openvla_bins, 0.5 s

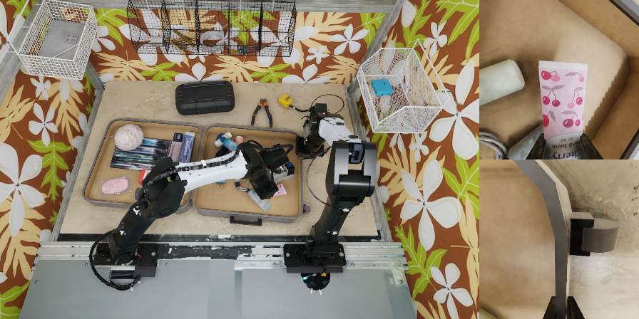R 234 -12 1041, -17 41 90, 98 16 11, 9. L 99 116 945, 31 51 81, 41 69 -59, 26. Camera 958, 2 -47 -88

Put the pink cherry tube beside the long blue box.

128 128 128 128 128 128 13 88 97 123 138 111 97 60
